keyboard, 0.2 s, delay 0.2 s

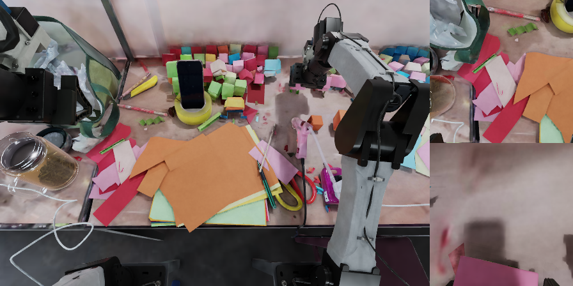R 302 529 518, 3 91 40, 99 1 -10, 59. L -256 268 206, 0 90 44, 100 1 0, 92. Camera 571, 1 88 47, 100 -1 0

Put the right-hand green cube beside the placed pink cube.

R> a1 r23 s6 k1 q1
